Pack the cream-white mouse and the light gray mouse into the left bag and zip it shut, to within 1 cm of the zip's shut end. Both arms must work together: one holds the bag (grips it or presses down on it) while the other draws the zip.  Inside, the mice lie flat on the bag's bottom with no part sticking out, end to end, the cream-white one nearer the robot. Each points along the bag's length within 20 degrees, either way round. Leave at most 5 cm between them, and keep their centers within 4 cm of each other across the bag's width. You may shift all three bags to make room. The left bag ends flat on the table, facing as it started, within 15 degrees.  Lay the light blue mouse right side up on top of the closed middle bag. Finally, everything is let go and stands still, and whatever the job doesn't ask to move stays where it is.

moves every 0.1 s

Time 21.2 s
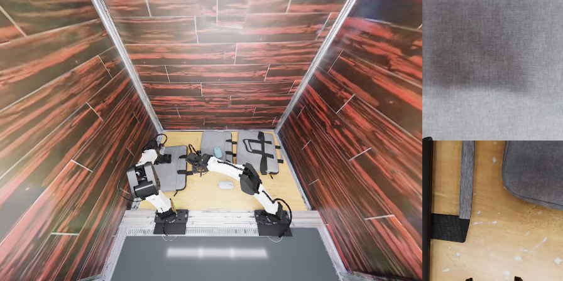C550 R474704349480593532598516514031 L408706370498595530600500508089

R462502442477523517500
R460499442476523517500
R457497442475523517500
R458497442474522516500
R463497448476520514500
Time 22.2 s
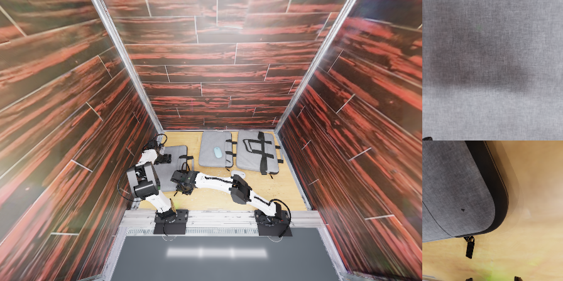C550 R449711315462592503586537466031 L408706370498595530600500508089

R495487498497503503500
R498488498498502503500
R498488498498501502500
R498488498
R499488498
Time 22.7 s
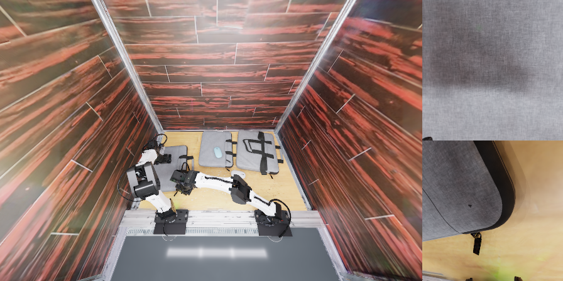C550 R448709315460591502585538463031 L408706370498595530600500508089

R500492499
R503496499
R503496500
R501496500
R500496501
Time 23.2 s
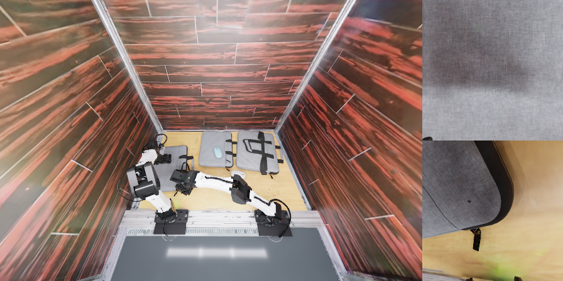C550 R448709315460592501585537463031 L408706370498595530600500508089

R499495501
R499497501
R500498501
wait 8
R489510498499501504494 L500517500
R478521495498502507494 L500534500
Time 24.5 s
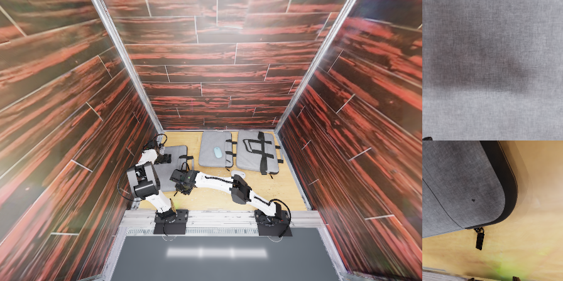C550 R447709315459591502584539462027 L408708370498595531600500508089

R469530493498503509500 L501539498
R465537490497502509500 L501536496
R474539490497501505500 L500521501
R484533493497500502500 L499512503
R487524497 L501509498500500501500
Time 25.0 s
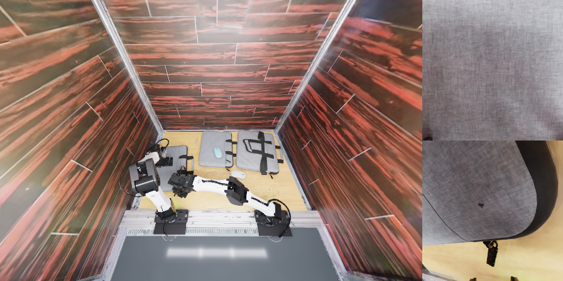C550 R439716313451587501580545459026 L408717370498595531600500508089

R485522499 L503508492496500500500
R485526499 L505514484493500499500
R488531498 L506520479490499498500
R493529497 L509526471487499497500
R494524496 L511533464483499496500
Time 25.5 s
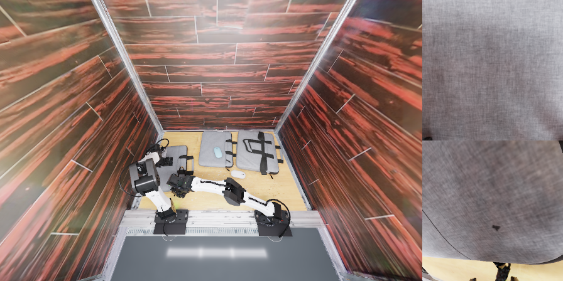C550 R436720314450586501578546459026 L408717371498595531600500508089

R495519496 L513540455479499495500
R496516496 L516546446475499494500
R497517496 L516544448476500494500
R497518495 L516542448477500494500
R497518495 L516541448477499494500
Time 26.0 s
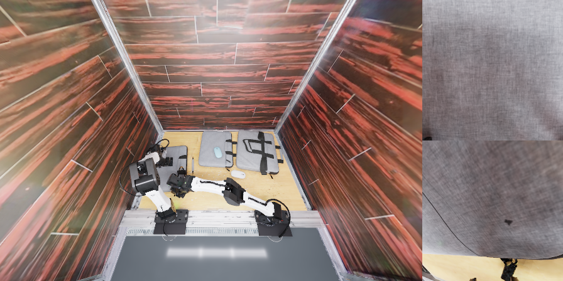C550 R435719314449586501578547459026 L408719371498595531600500508089

R498518495 L516542448477499494500
R500517495 L516541448477499494500
R500512497 L516541448477499494500
R499504499 L516541448477499494500
L516541448477500494500
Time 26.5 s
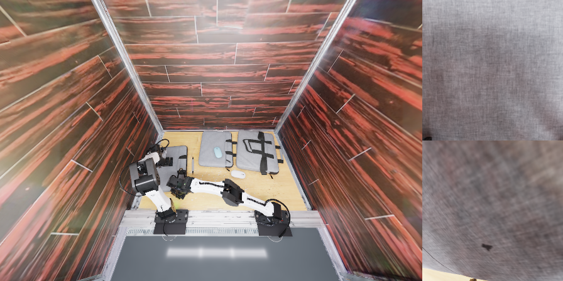C550 R434723313450587501579546459026 L408719371498595531600500508089

L516542448477500494500
L516541448477499494500
R501502500 L516541448477499494500
L516541448476499494500
L516541448476499494500
R501502500 L516541448477499494500
R501502500 L516541448476500494500
L516541448476500494500
R501502500 L516541448476499494500
R501502500 L516541448477499494500
R501502500 L516541448477499494500
R501502500 L516541448476500494500
L516541448476500494500
L516541448476499494500
L516541448476499494500
L516541448476499494500
L516542448476499494500
R501505500500500499491 L516541448476500494500
R501508500500500499491 L516541448476500494500
R501507500500500499489 L516541448476499494500
R501506500500500499493 L516541448476499494500
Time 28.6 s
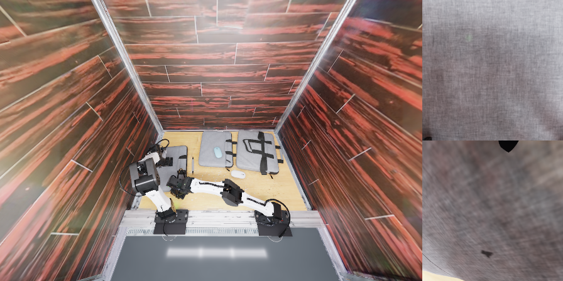C550 R434724313450586500579546459016 L408719371498595531600500508089

R501506500501500499494 L516541448476499494500
R501506500501500499495 L516541448476500494500
R501506501501500499495 L516541448477499494500
R501506501501500499505 L516541448476499494500
R502506501501500499490 L516541448476499494500
R502506500 L516541448476499494500
